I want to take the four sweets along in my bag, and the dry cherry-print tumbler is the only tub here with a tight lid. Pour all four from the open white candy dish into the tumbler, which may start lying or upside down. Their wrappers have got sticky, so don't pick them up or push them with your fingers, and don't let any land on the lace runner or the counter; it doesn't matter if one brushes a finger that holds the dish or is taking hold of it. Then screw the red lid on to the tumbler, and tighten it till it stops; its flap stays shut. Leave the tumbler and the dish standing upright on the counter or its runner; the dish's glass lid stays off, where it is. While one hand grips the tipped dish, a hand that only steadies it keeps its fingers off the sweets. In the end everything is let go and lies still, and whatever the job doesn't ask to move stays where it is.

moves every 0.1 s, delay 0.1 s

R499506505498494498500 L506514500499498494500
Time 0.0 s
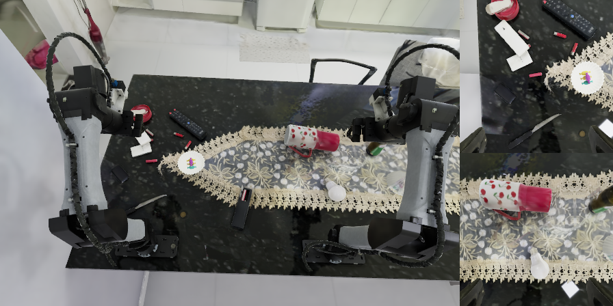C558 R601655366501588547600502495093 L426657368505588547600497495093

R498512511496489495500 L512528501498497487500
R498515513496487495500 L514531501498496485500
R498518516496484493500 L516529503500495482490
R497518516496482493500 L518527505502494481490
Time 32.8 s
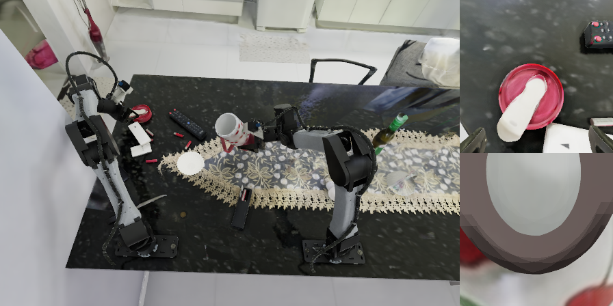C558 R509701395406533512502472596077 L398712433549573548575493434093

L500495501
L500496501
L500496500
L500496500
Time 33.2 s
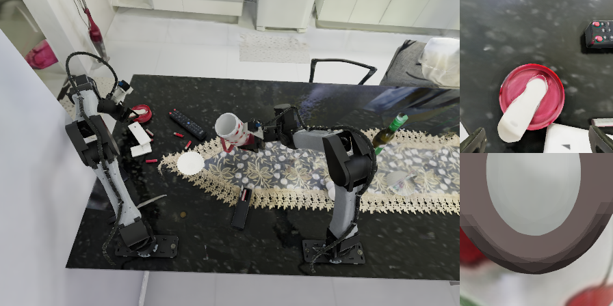C558 R509702395406533512502472596077 L398712433549573548575494434093

L499510505502500499500
L498521510503500498500
L498524511503500497500
L501529512
L505536511
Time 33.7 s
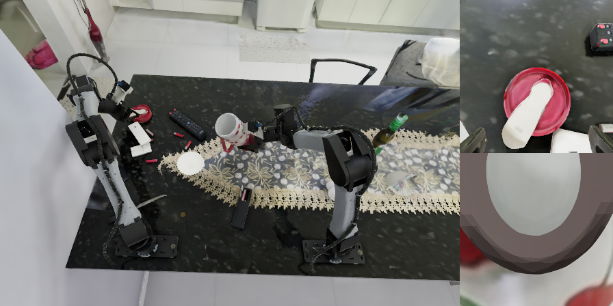C558 R509702395406533512502472596077 L398713436549570551575496433093

L507537508498500498500
L508533508497500498500
L510527510
L511524511
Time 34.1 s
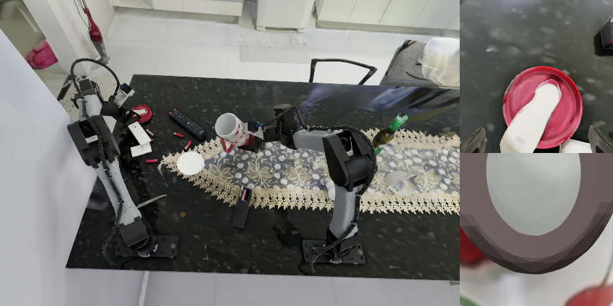C558 R509702395406533512502472596077 L398718438550570552575496434093

L510521511
L507517510
L505515510
L505515510
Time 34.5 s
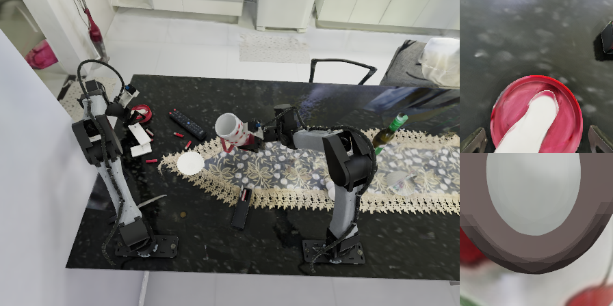C558 R509702395406533512502472596077 L402721440551569551575494434093

L505516510
L504516508
L502516506
L501515504
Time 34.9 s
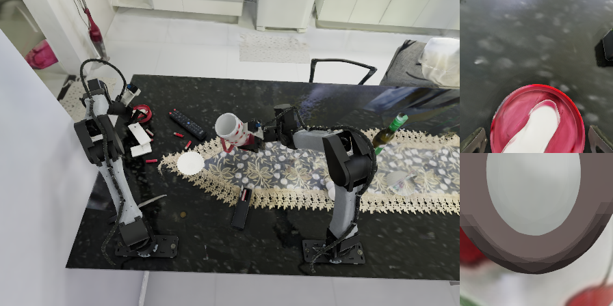C558 R509702395406533512502472596077 L403721441551569551575494434093

L500515503
L500515503
L500515503
L500514502
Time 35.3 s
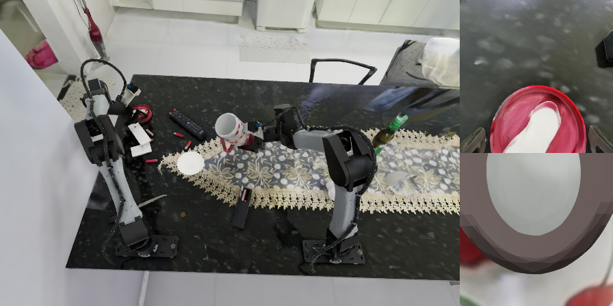C558 R509702395406533512502472596077 L403722442551569551575494434093

L500510501
L499504501
L498499501
L498498501
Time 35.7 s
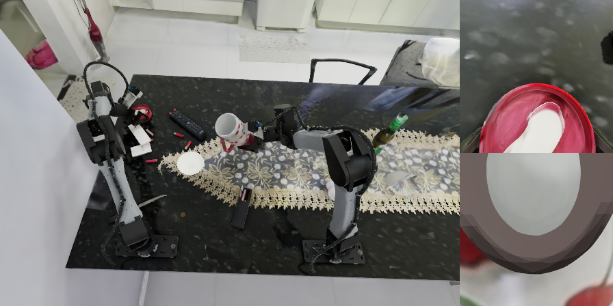C558 R509702395406533512502472596077 L403725442551570550575493434093

hold
hold
hold
L500500500500500500460
L500500500500500500460
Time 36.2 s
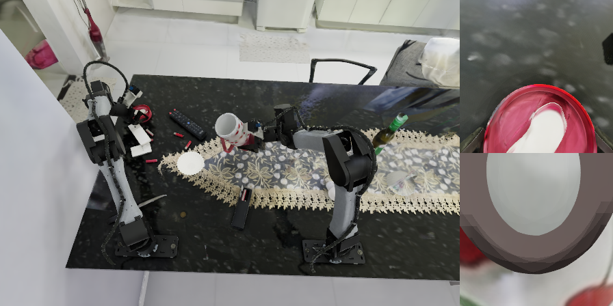C558 R509702395406533512502472596077 L403725442550570550575494434090

L499500500501500500460
L500500500501500500460
L500500500501500500460
L500496501
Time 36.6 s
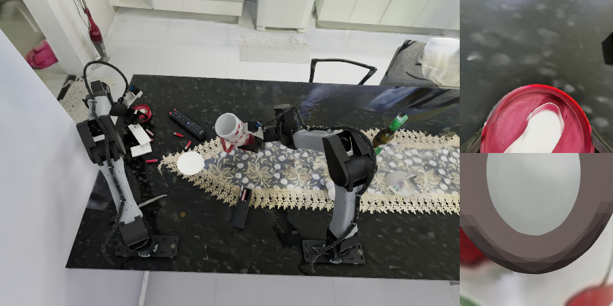C558 R509702395406533512502472596077 L403725442550570551575494434087

L501493501
L501485499
L501477499
L507468492
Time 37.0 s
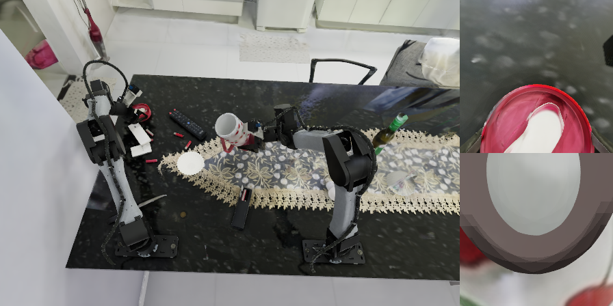C558 R509702395406533512502472596077 L403723443550570551575495434087

L514461484
L514465484
L510464491
L505469499503500501490
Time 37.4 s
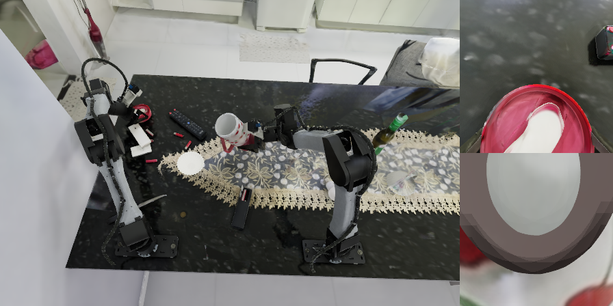C558 R509702395406533512502472596077 L405720439551571549575492434087

L504478498
L504482497
L504481498
L504482498
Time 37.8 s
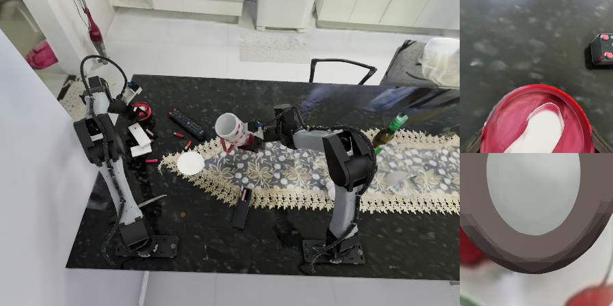C558 R509702395406533512502472596077 L405717439550571550575493434087

L503485499
L502492499
hold
L500505499
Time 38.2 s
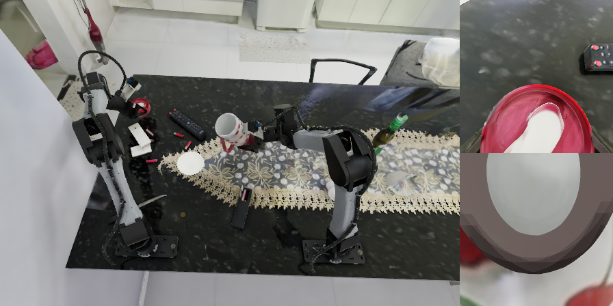C558 R509702395406533512502472596077 L406712439550570551575495434087

L500505499
L500504500
L500504501
L500503501
L500503501
L500503501
L500503501
L499503501
L510502490500501500490
L520500478
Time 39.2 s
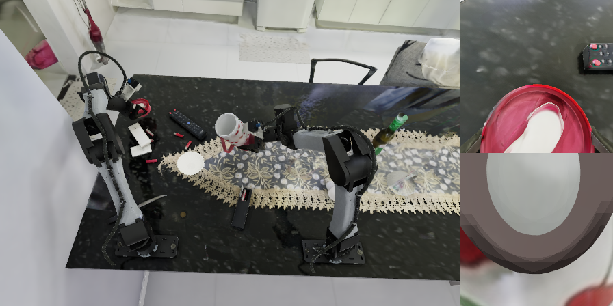C558 R509702395406533512502472596077 L406713439550570551575494434087

L523497475501502500490
L524480479505502502490
L522471484509502504490
L523474479509502504490
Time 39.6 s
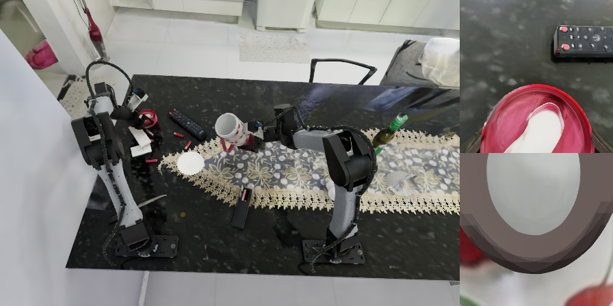C558 R509702395406533512502472596077 L415717428553572545573488433087

L525481476507502503490
L526486476506501503490
L525489476506501503490
L525491476506501503490
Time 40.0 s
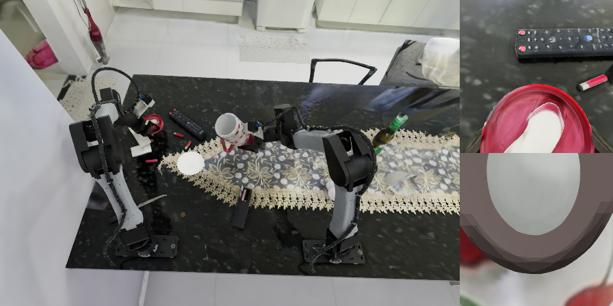C558 R509702395406533512502472596077 L424714417554571545572490431087

L524492476506501503490
L523493477506500503490
L521502479506500503490
L520511481505500503490
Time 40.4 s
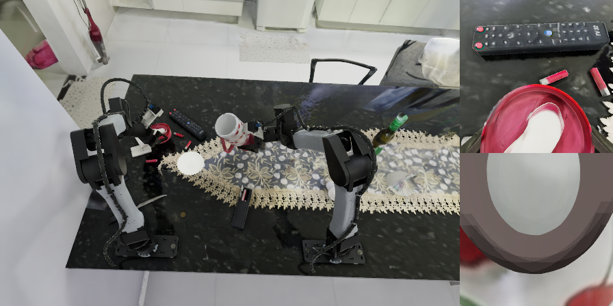C558 R509702395406533512502472596077 L433714406555571545570491429087

L516515486505500503490
L507516495505500502490
L500513503506499503490
L495507509507499503490
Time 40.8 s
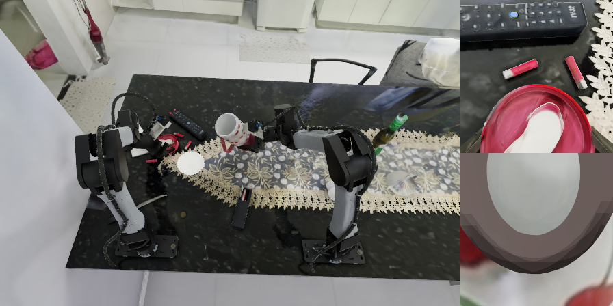C558 R509702395406533512502472596077 L440721399555571544569490428087

L495507507505499502490
L496507505503499502490
L497508502
L497508500
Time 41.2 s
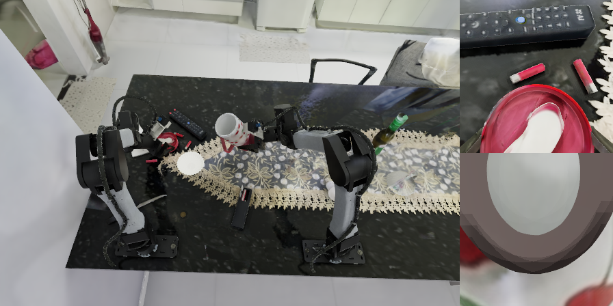C558 R509702395406533512502472596077 L439722401554569548569495428087

L497507500
L498507500499499501514
L498507500499499501508
L498506499499499501507
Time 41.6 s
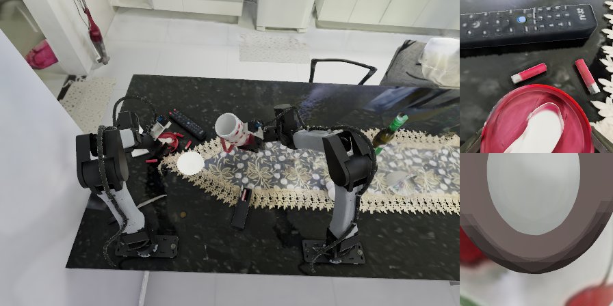C558 R509702395406533512502472596077 L439722401554569548569496428090

L498504499
L499503498
L499502499
L496496496495503505500
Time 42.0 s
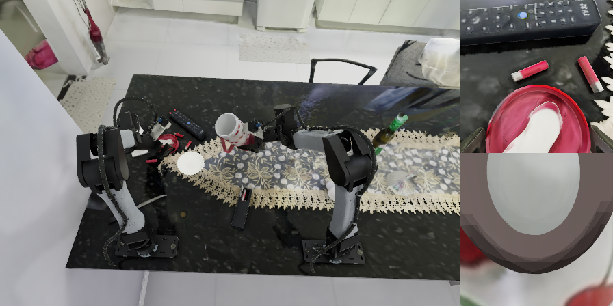C558 R509702395406533512502472596077 L439723401553570548570496429093

L493489492490506511500
L491483491487509516500
L490480489485511519500
L491483484483512520500
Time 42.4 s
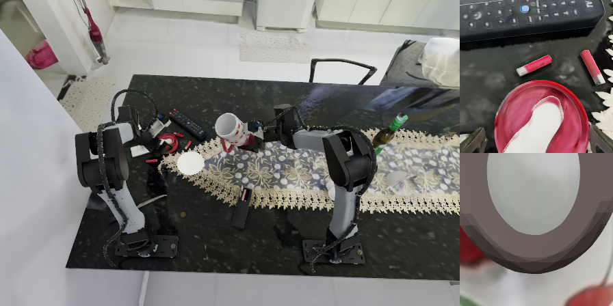C558 R509702395406533512502472596077 L436720402548578542567498426093

L490487480481512520500
L490491478479511520500
L490493477478511521500
L490493479478511521500
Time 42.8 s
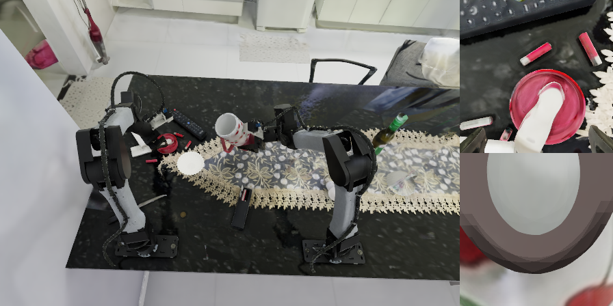C558 R509702395406533512502472596077 L433714401534590527560501420093

L489492480479512521500
L488493482479512521500
L488494482478511521500
L491495483483508515500
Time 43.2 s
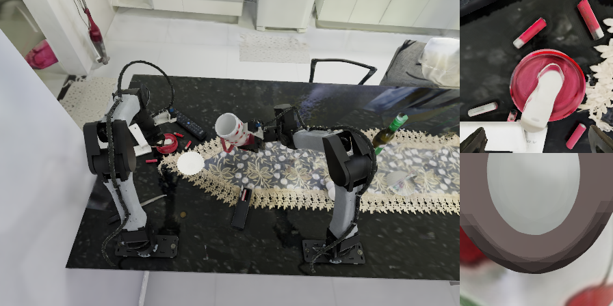C558 R509702395406533512502472596077 L430712400516598509551500414093

L494496483488506509500
L495496483492503505500
L497495489495502503500
L498494492496502502500
